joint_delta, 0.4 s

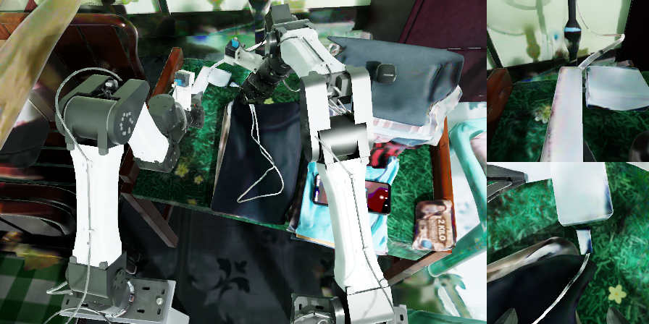R joints 17 145 125 -52 -25 -47, 516 9 122, 16 49 -86, 92 -38 -5, 70. L joints -5 136 50 73 5 4, 518 156 95, 95 -18 -24, -20 -98 -6, 19. Camera -67 -70 794, 48 10 -87, 11 -99 -5

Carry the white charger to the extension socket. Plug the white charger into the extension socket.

R451266279571491520501 L531550644340495629481
